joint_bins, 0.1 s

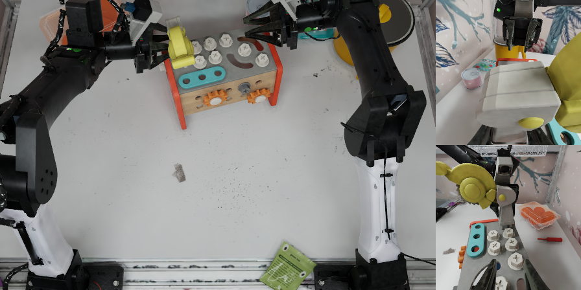R joints 9 147 145 -68 -79 -70, 498 -64 219, -8 98 -17, 100 8 0, 29. L joints -7 117 83 1 66 29, 478 93 197, 23 -94 -23, -97 -25 4, 36. Camera 12 10 876, 33 -1 -94, 0 -100 1

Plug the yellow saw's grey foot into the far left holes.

128 128 128 128 128 128 81 128 128 128 128 128 128 0
